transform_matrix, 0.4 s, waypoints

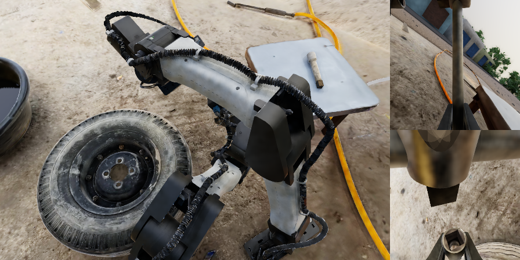R 481 -161 226, 56 -44 -70, -83 -24 -51, 21. L 377 -283 188, 95 -27 14, -29 -71 64, 13. Camera 40 1 668, 47 -25 -85, -48 -88 -1
right matrix: -0.058 -0.826 0.561 0.481 -0.869 -0.235 -0.436 -0.161 0.492 -0.512 -0.704 0.226; gripper: 0.021
left matrix: 0.073 -0.293 0.953 0.377 0.653 -0.708 -0.268 -0.283 0.753 0.642 0.140 0.188; gripper: 0.013

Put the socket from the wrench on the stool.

right matrix: -0.062 -0.823 0.564 0.482 -0.870 -0.232 -0.435 -0.160 0.489 -0.518 -0.702 0.228; gripper: 0.000
left matrix: 0.077 -0.283 0.956 0.376 0.642 -0.720 -0.265 -0.282 0.763 0.634 0.126 0.184; gripper: 0.000
